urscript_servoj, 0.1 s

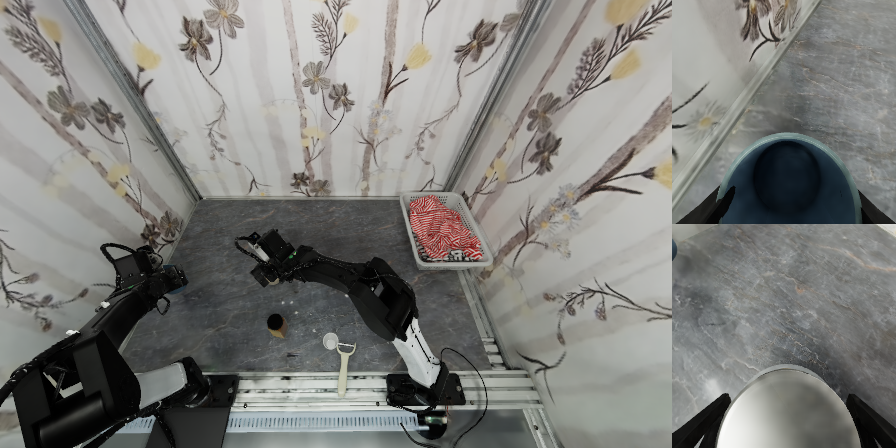R joints 53 125 96 -18 0 -1, 345 160 101, 40 54 -74, 81 -59 0, 94. L joints 30 73 36 -11 0 -2, 292 470 100, 57 32 -75, 49 -87 0, 72. Camera -58 -59 804, 63 -1 -77, -1 -100 1
servoj([0.9233, 2.1740, 1.6681, -0.3150, -0.0018, -0.0118]) # right
rq_move(2) # right
servoj([0.5178, 1.2759, 0.6213, -0.1953, -0.0020, -0.0294]) # left
rq_move(61) # left

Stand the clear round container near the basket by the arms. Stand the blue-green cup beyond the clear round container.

servoj([0.9262, 2.1775, 1.6540, -0.3283, -0.0069, -0.0126]) # right
rq_move(0) # right
rq_move(172) # left
